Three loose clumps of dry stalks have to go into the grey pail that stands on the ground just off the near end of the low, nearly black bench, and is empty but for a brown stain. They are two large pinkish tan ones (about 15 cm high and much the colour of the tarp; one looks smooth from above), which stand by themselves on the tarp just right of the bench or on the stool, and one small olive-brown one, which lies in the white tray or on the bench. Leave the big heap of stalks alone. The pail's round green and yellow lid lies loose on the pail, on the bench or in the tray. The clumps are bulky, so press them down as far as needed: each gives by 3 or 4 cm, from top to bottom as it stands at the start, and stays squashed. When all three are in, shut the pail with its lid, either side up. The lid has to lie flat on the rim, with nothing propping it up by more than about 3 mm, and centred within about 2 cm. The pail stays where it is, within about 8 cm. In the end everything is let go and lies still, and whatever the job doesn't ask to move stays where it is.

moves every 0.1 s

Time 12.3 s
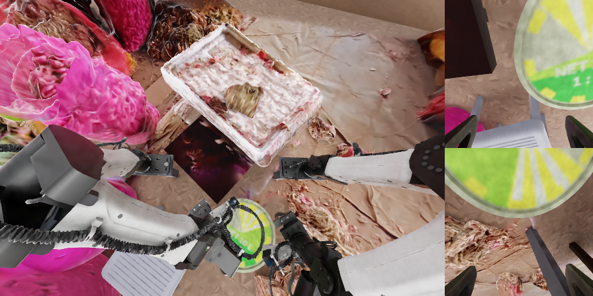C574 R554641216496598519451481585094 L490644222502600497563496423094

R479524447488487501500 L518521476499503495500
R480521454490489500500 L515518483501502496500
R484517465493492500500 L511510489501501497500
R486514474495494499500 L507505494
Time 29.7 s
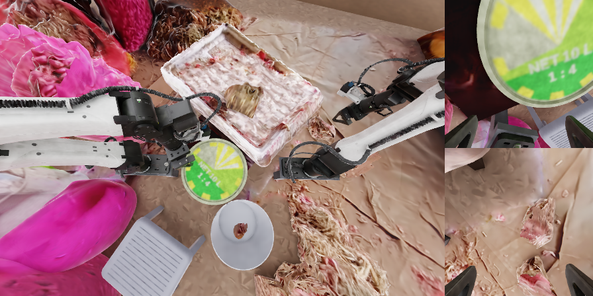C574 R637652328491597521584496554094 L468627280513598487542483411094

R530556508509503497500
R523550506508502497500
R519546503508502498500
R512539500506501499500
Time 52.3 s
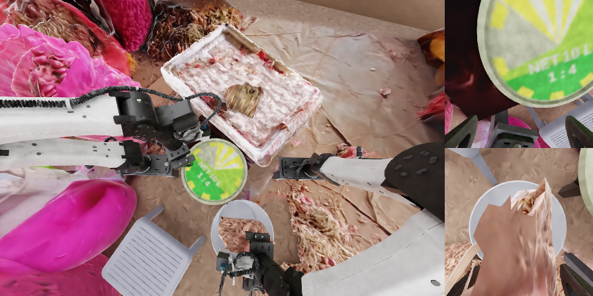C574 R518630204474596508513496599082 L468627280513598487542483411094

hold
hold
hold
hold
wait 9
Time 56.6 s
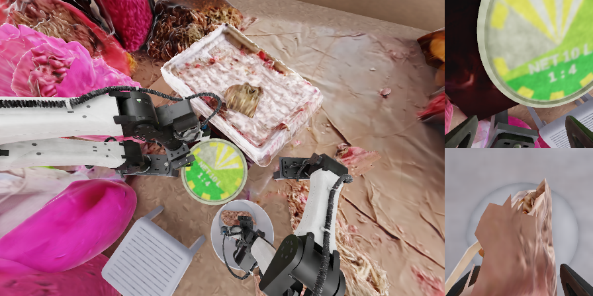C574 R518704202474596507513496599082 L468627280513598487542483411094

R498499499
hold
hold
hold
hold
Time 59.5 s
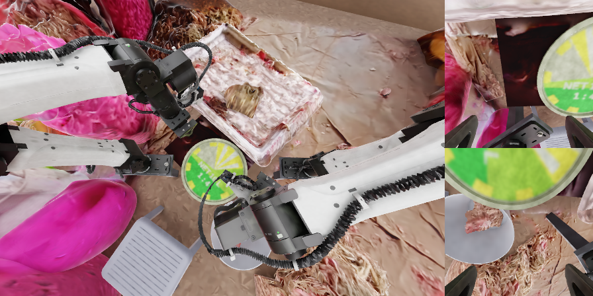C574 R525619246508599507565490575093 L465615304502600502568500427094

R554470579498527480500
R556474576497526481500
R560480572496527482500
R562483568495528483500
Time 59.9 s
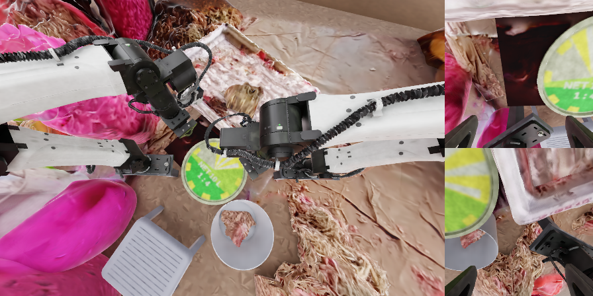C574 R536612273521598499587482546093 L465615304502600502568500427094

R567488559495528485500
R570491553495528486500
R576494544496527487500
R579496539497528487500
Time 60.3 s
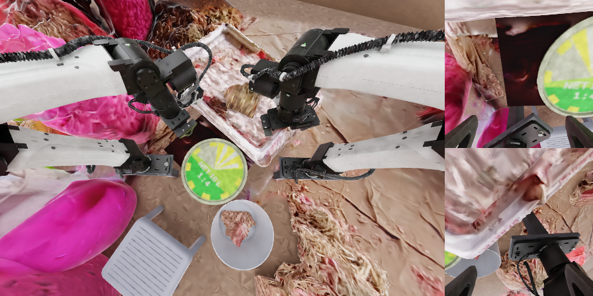C574 R555610294526595484596475508093 L465615304502600502568500427094

R583496529496528486500
R585496522496529486500
R588498516494531486500
R589501512493532486500
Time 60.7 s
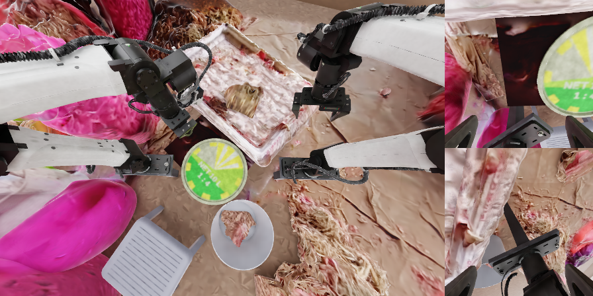C574 R581611304525592471588466468093 L465615304502600502568500427094

R589508510494533487500
R588512513497534487500
R586521515500534488500
R585528515501533488500
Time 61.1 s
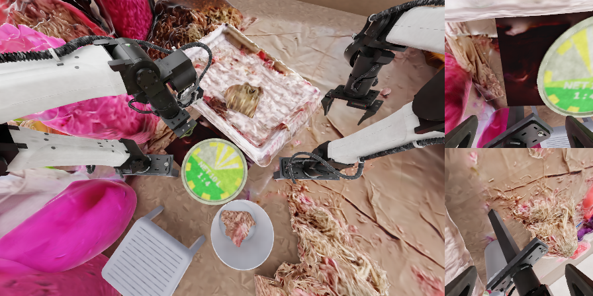C574 R608617306517587454563455437093 L465615304502600502568500427094

R583536512503531488500
R582540510504531487500
R580543507505531487500
R580546504506532486500
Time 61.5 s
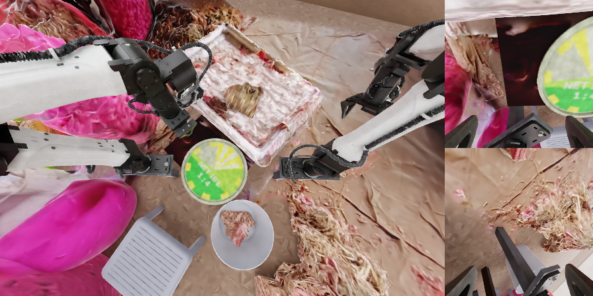C574 R632632307506587450534452419093 L465615304502600502568500427094

R578548501507531486500
R577550499507531485500
R575551497507530485500
R573553496508530485500
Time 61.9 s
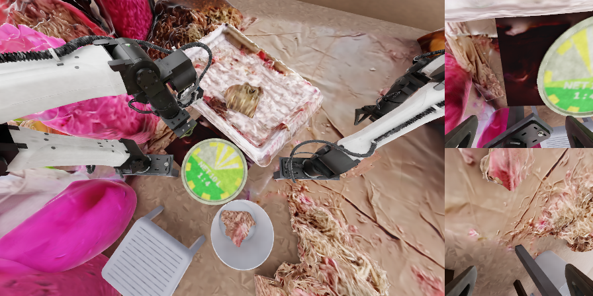C574 R655649305499589455501455411093 L465615304502600502568500427094

R569552493508528486500
R565550492509527487500
R557546493509525488500
R551543494509523489500
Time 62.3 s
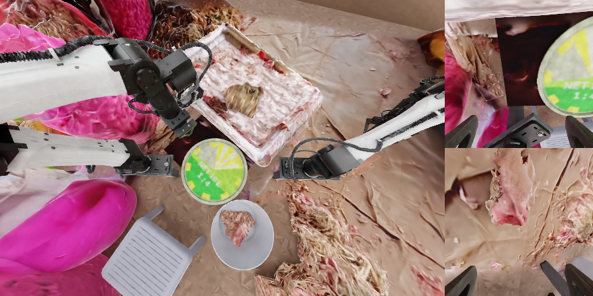C574 R675666301498592461472462412093 L465615304502600502568500427094

R542537495509519490500
R537534496508517491500
R529528496507514493500
R525524496506512494500
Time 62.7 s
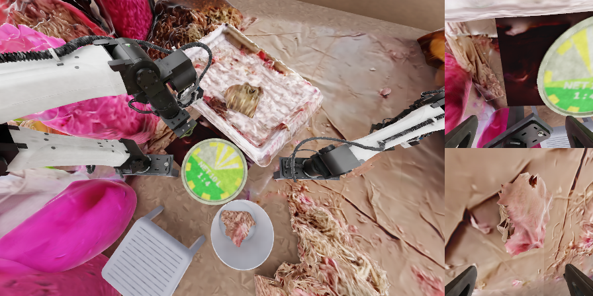C574 R686676298500594467456470415093 L465615304502600502568500427094

R516515498504508496500
R509509500503505498500
R505504501502504499500
R503503501502503499500
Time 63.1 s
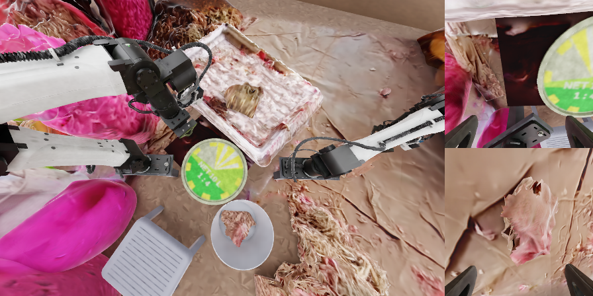C574 R688678298501595468453472416093 L465615304502600502568500427094

R502504501502503499500
R501505500
R501504499
R500503499
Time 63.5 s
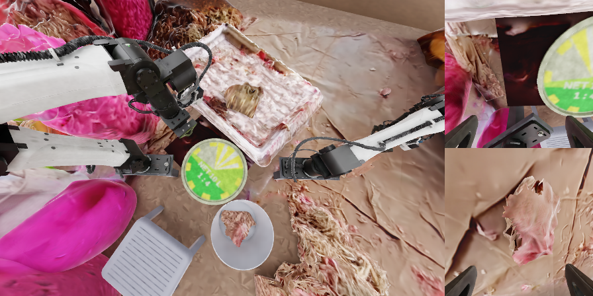C574 R688679298501595469451474417093 L465615304502600502568500427094

R501502499
hold
hold
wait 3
R497507493495499503500
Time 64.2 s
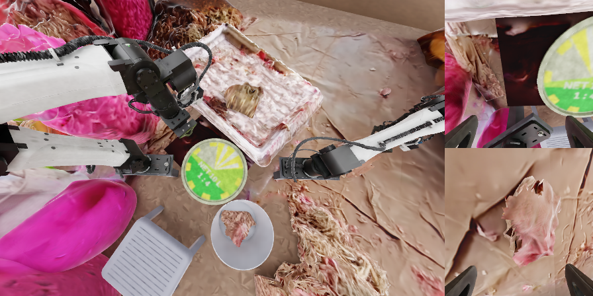C574 R689679298501595470450474417093 L465615304502600502568500427094

R494515486490498506500
R495525483487498506500
R493529479485497507500
R492527476487497506500
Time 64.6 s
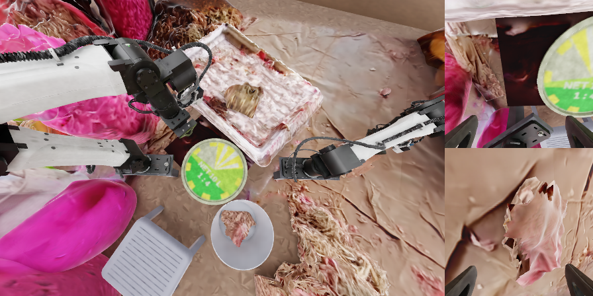C574 R690689297499594465451469419093 L465615304502600502568500427094

R493522475489497505500
R493516473491498505500
R496513474493498503500
R495510477494497503500
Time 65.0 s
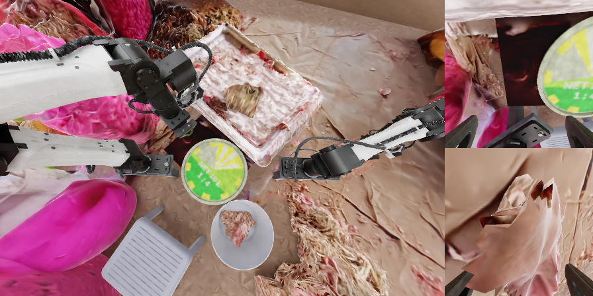C574 R688695292495592461451464421093 L465615304502600502568500427094

R494511480494497502500
R493508485494496502500
R492506488494496503500
R492504490495496503500
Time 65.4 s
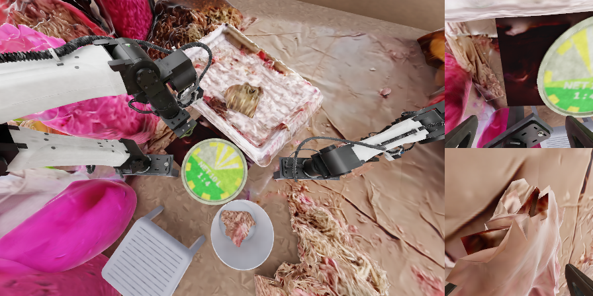C574 R688697289495592460451463421093 L465615304502600502568500427094

R492504491495497503500
R492503491495497503500
R493503491495497503500
R493502492496497502500
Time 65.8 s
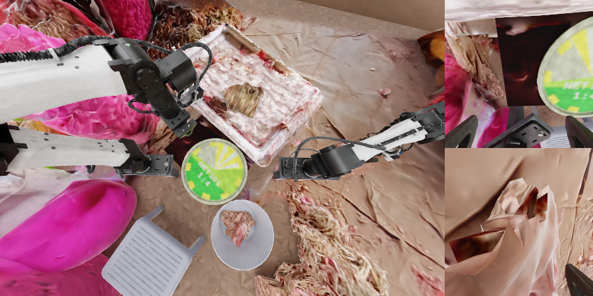C574 R688698288495591459452461421093 L465615304502600502568500427094

R494500494497498502500
R497499497
R503496500
R503496501
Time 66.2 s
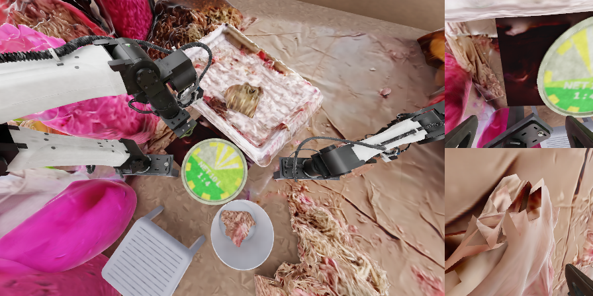C574 R685699286494590456455458421093 L465615304502600502568500427094

R503497501
R503497502
R503497502
R503497502
R502497501
R502497501
R501498501
R501498501
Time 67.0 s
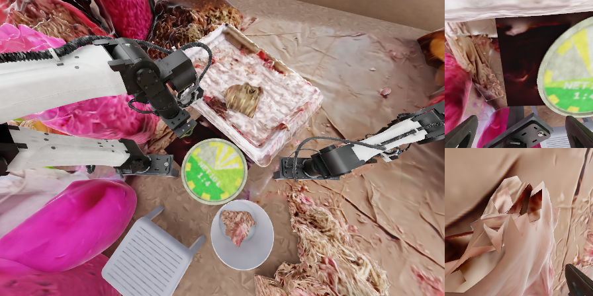C574 R686699286494590456454458421093 L465615304502600502568500427094

R500498501
hold
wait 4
R499499500500500500492
R500499500500500500492
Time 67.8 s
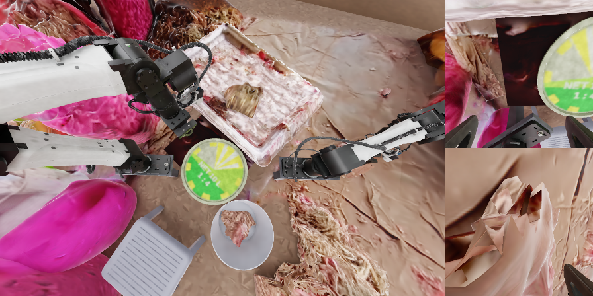C574 R686699286494590456454458421088 L465615304502600502568500427094

R500499500500500500484
R500499500500500500484
R500499501500500500484
R500499501501500500484
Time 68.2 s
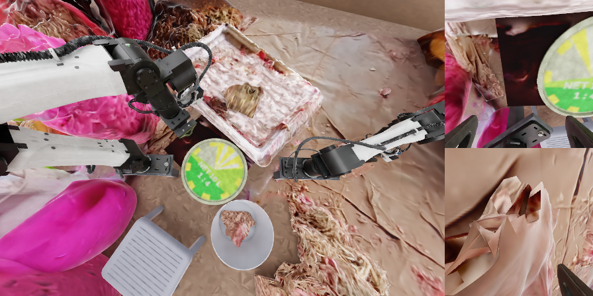C574 R686699286494589456455458421076 L465615304502600502568500427094

R500499501501500500484
R500499501501500500484
R500499501501500500492
R500499501501500500492
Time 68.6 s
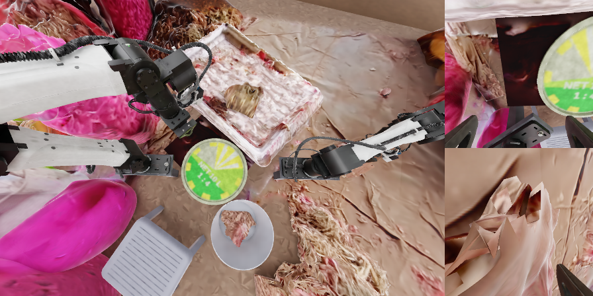C574 R686699286494589456455458421075 L465615304502600502568500427094

R499505501501500500492
R497511502502500501490
R496521503
R494531503503501501490
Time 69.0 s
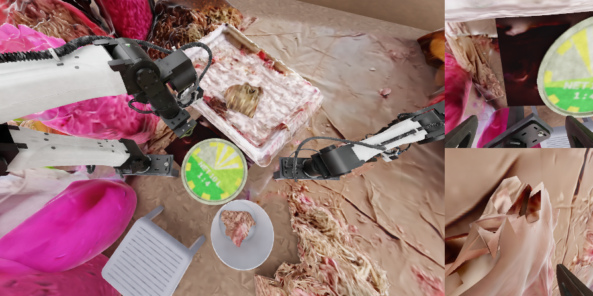C574 R686699286494590456455458421075 L465615304502600502568500427094

R492541504504501502490
R490549505505501502490
R489545504505501502490
R490538504505501501490
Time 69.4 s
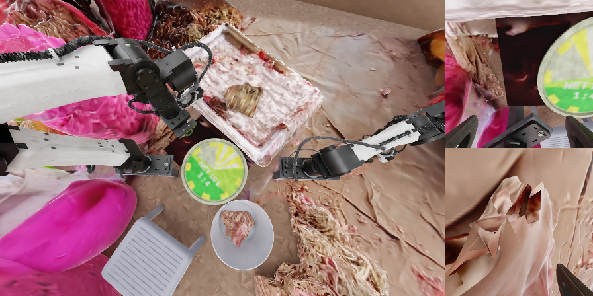C574 R686703286493589456455458421075 L465615304502600502568500427094

R490532504504501501490
R490530504504501502490
R490529504504501502490
R490529503504501502490
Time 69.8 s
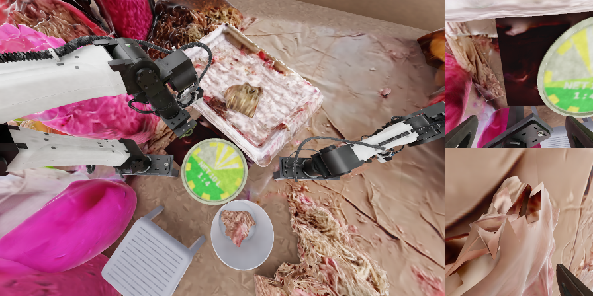C574 R686705286493589456455458421075 L465615304502600502568500427094

R490525503504501502490
R490522503504501502490
R491518503504501502490
R491514503504501502490
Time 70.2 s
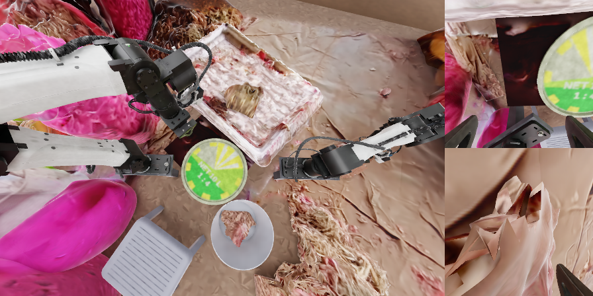C574 R686708286494590456454459421074 L465615304502600502568500427094

R491514503504501502490
R495496501502500501490
R498479499500500501490
R497462499
R495446499499500503490
R495425501499498504490
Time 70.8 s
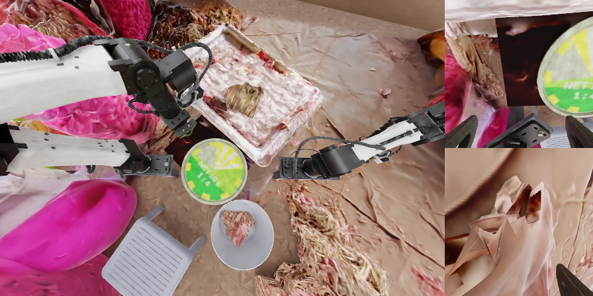C574 R681704286490591459455459421074 L465615304502600502568500427094

R502407505499496502490
R498392512500491502490
R490386517500486503490
R474389521500482505490
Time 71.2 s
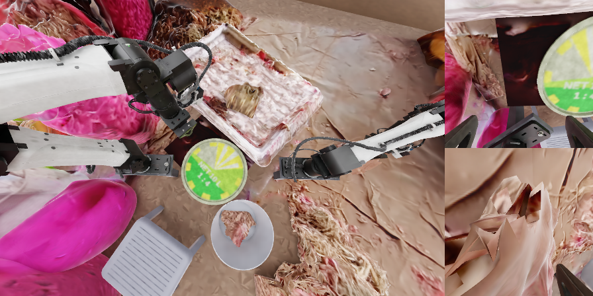C574 R681683289491592462458462417074 L465615304502600502568500427094

R462396524500479507490
R453402523501477508490
R449404520502477508490
R446406517502476507490
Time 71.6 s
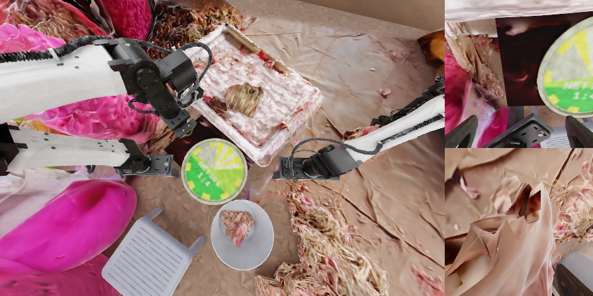C574 R668654301494594467481466408074 L465615304502600502568500427094

R445407516503476506490
R441410515504475505490
R437413513504475504490
R433417510505475503490
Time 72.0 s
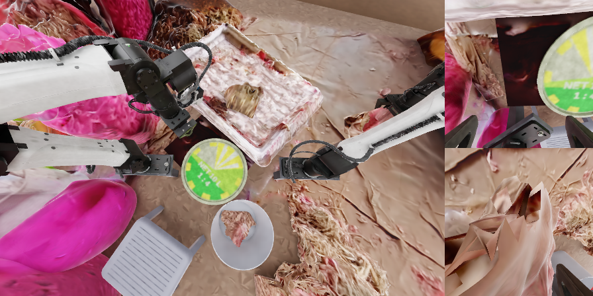C574 R656633309498596474502474404074 L465615304502600502568500427094

R430420507505475503490
R428423505506475502490
R426426502507474501490
R424431499508474500490
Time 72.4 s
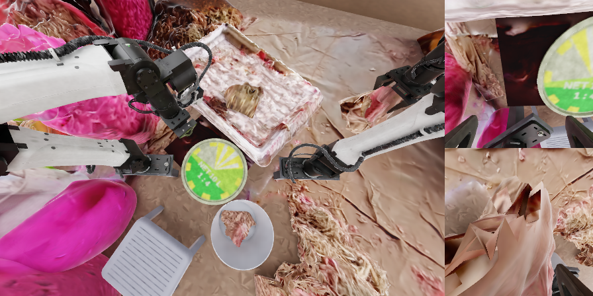C574 R634608318505599488531487406074 L465615304502600502568500427094

R423435497509474500490
R422440495510474499490
R422444495512474499490
R421447494514473498490
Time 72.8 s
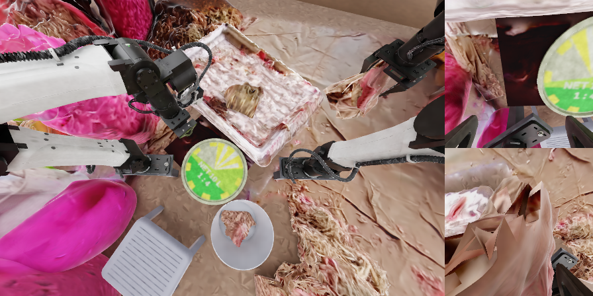C574 R609592323507600502558497419074 L465615304502600502568500427094

R421448494516473498490
R420452492517473500490
R421456490518474501490
R421463482515474503490
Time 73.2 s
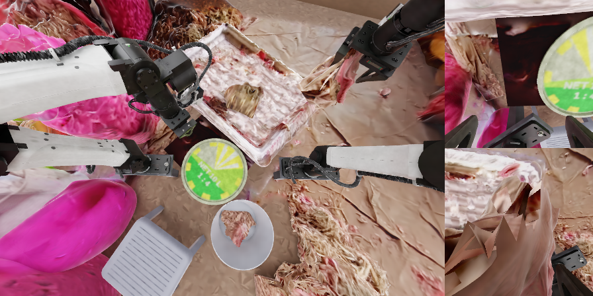C574 R581581323502598518584508446074 L465615304502600502568500427094

R422468477514473505490
R425472469511473506490
R428474464509473507490
R433475455508473508490
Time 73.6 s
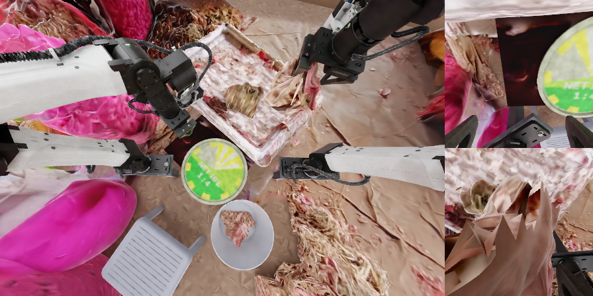C574 R556578316491597521596514477074 L465615304502600502568500427094

R437475449507473509490
R446477440505474509490
R453477435504474510490
R462480429503473510490
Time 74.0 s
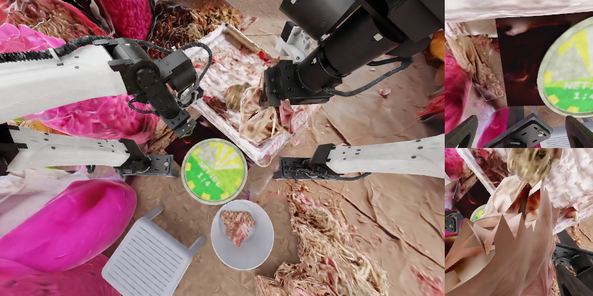C574 R533575297478597515597519516074 L465615304502600502568500427094

R468483426502473511490
R474489424500473511490
R477495423499473511490
R479506424499474510490
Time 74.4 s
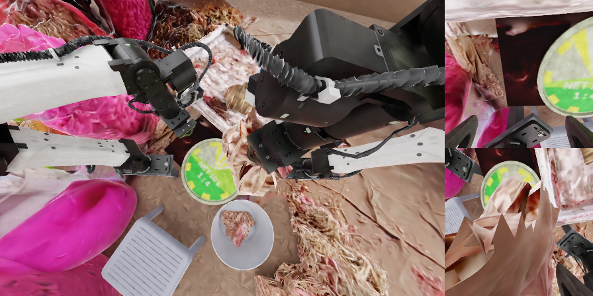C574 R523575269473596502583522551074 L465615304502600502568500427094

R481516424499474508490
R483526426499475507490
R482531426499475507490
R484536428499476508490
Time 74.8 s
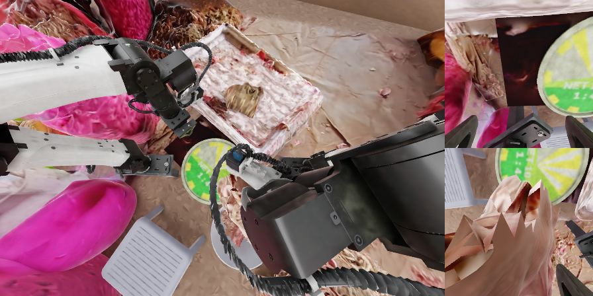C574 R521588241478597491558520579074 L465615304502600502568500427094

R485538429499476508490
R487540435499478509490
R488540439499479509490
R489538448500480509490
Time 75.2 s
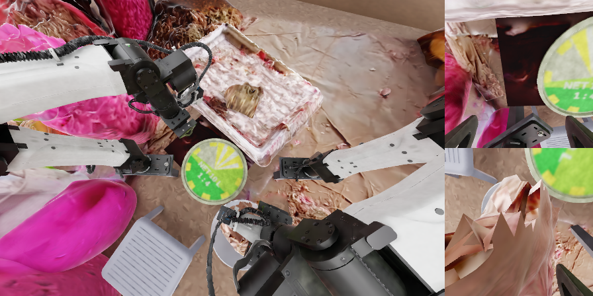C574 R521606221485598489537516592074 L465615304502600502568500427094

R489535454500481509490
R490531463500484510490
R491527470500486510490
R492521478501489509490
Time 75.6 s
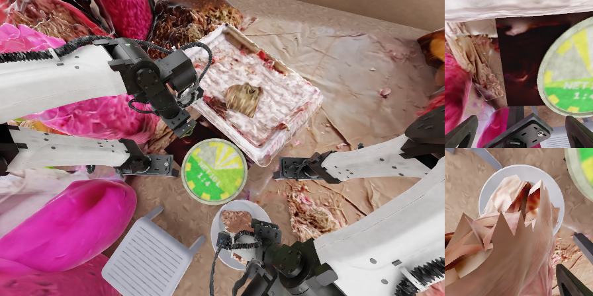C574 R522621210488599490521513597074 L465615304502600502568500427094

R493517483501491508490
R491506489500494508490
R491499495500496508490
R491492497499498508490
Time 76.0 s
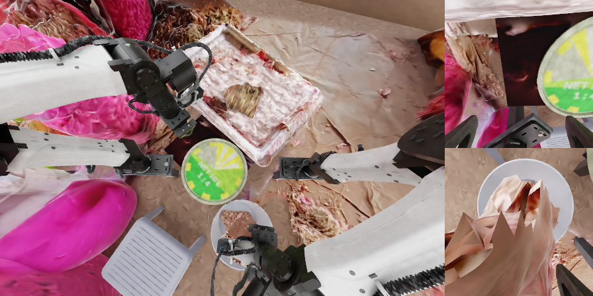C574 R522626207489599490516512598074 L465615304502600502568500427094

R491491498500498508490
R492492499500499508490
R492492499500499508490
R493492500500499507490
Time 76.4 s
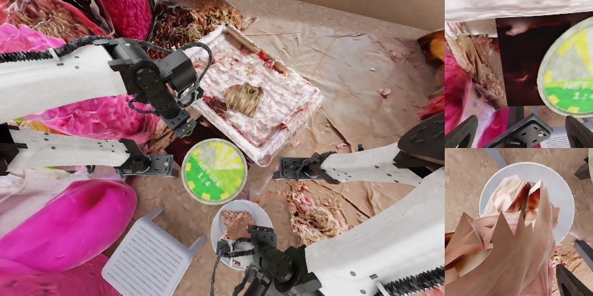C574 R521626207486599490514512598074 L465615304502600502568500427094

R495492501500499506490
R496492501499500504490
R498493500499500503490
R499494499
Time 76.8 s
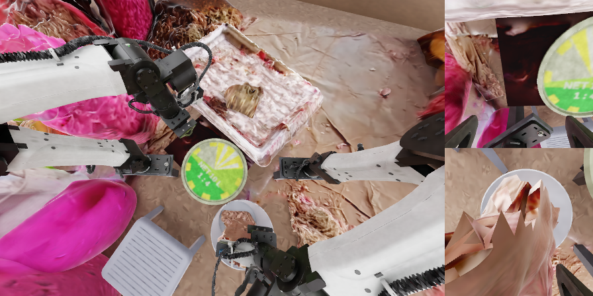C574 R520625207483598490514512598074 L465615304502600502568500427094

R500497499
R500499500
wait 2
R494512493497500502490
R489524486495500504490
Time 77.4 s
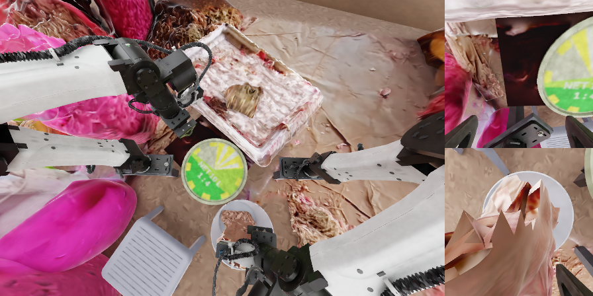C574 R520624207482598489513513598074 L465615304502600502568500427094

R489543486495500504490
R490557488496500503490
R494571492
R495574494499500500490
